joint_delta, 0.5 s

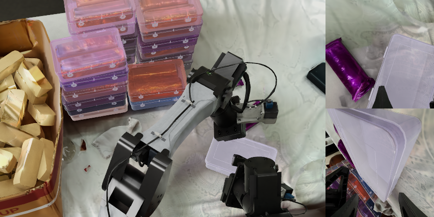R joints -5 41 5 -3 -2 110, 243 -215 55, 78 -3 -63, -57 39 -72, 61. L joints -47 145 134 -62 25 54, 324 -257 69, -13 -47 -87, -97 26 1, 0. Camera -95 32 929, 52 -12 -84, -22 -98 0

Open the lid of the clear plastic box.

R467573505555479481499 L495494462528497492500
